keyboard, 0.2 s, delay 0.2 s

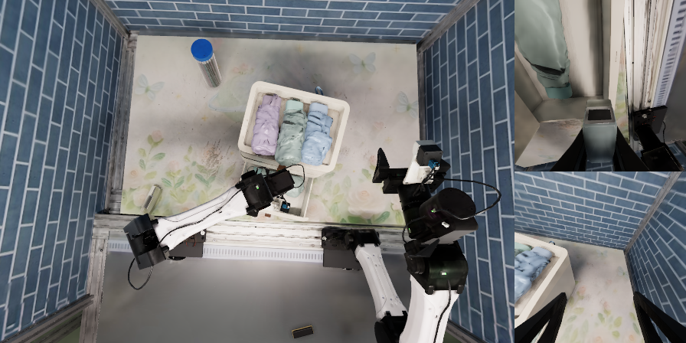R 331 570 107, 6 41 91, 98 -17 1, 88. L -31 791 5, -11 99 -5, -27 -8 -96, 27. Camera 926, -1 99 11, 100 1 0

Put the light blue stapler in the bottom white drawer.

L> d27 f4 s4 k1 q1 j1 x27
